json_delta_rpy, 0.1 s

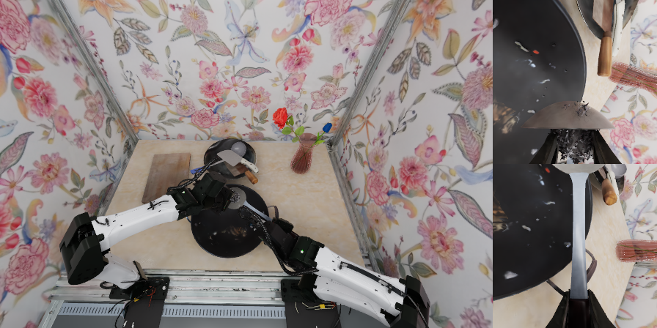R 202 -177 134, 78 8 -62, 59 -43 68, 20. L 288 -12 171, 52 -47 -72, 60 -41 69, 33. Camera -124 -72 875, 64 0 -77, 1 -100 1

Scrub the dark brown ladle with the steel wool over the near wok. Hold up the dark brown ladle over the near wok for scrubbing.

{"right": {"position": {"x": 0.0, "y": 1.1, "z": 0.8}, "rotation": {"roll": 0.3, "pitch": -0.1, "yaw": 0.2}, "grip": 0.00}, "left": {"position": {"x": -1.8, "y": -6.1, "z": -2.9}, "rotation": {"roll": 0.1, "pitch": 0.0, "yaw": -0.1}, "grip": 0.00}}
